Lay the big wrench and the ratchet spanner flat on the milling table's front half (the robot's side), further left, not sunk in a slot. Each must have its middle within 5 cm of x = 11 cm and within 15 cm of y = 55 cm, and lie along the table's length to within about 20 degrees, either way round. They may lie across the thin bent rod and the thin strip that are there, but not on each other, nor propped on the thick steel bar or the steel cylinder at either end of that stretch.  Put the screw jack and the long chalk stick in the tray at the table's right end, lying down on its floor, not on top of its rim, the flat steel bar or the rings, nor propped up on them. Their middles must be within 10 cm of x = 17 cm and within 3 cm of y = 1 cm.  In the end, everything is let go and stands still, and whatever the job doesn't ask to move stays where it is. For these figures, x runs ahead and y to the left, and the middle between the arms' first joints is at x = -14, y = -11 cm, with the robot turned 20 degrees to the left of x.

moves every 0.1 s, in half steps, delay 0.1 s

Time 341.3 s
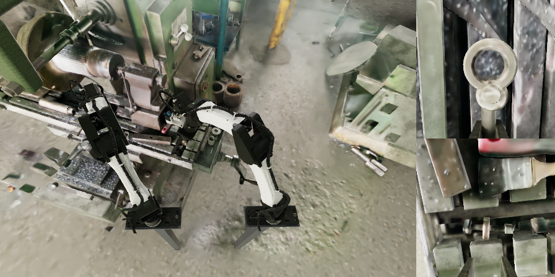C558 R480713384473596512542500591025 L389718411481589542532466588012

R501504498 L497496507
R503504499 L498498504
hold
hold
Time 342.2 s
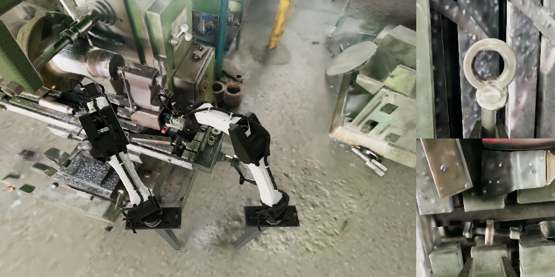C558 R479719383476597509542502591025 L390719414481588543533465587012

R484534515506506505500 L492526489482496509490
R489524515508506506500 L489520481482494509490
R493526510505506504500 L490520475483494508490
R494518508504506502500 L492518474484496506490
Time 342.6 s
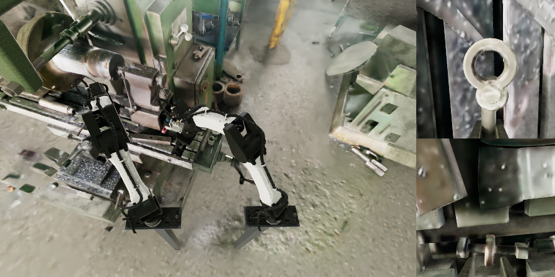C558 R478725384475596510543502590025 L390722417480589541534467588012

R494508508505506503500 L492514474485496504490
R494504508505504503500 L494512475485496504490
R497502507504504502500 L494510475485496504490
R498500508504504502500 L494510475485496504490
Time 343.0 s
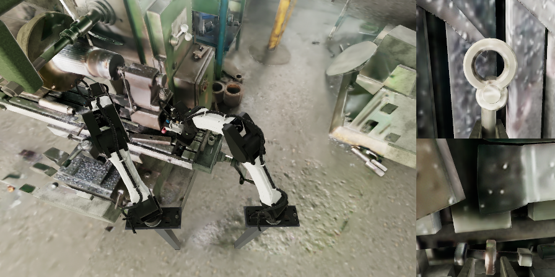C558 R477726384475596510543502590025 L390723417479589540534468588012

R499500506 L497510474486496502490
R499502506 L498512477488498503490
R500500504 L500510482490498502490
R500498504 L499506488493500501490
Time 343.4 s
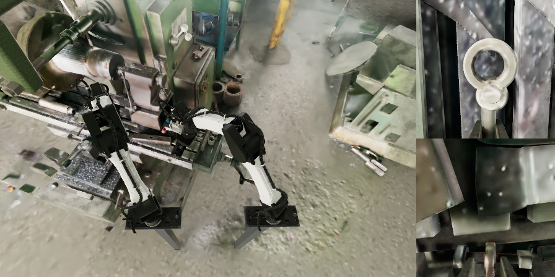C558 R477727385474596511544502590025 L389723415477590536533472590012

R501498503 L501506494
R501498503503502499476 L501502498498500499522
R502498501501500498476 L502500501500500500522
R502498501500500500490 L502500501500500500519
